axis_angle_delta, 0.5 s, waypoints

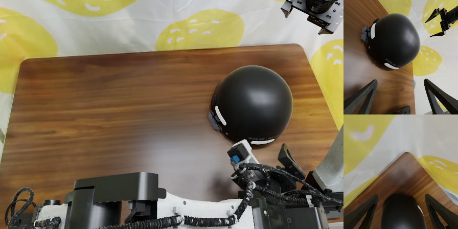R 456 -363 200, 28 -23 -93, -65 -76 -1, 94. L 111 -200 118, 84 -38 -39, 9 -62 78, 94. Camera -31 60 674, 43 -7 -90, -8 -100 4

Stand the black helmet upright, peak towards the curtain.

right position: -0.4 -0.3 1.7; rotation: -0.82 -0.35 -0.45 3.1; gripper: 9.4
left position: -1.4 -0.4 0.8; rotation: 0.25 0.64 -0.73 3.8; gripper: 9.4
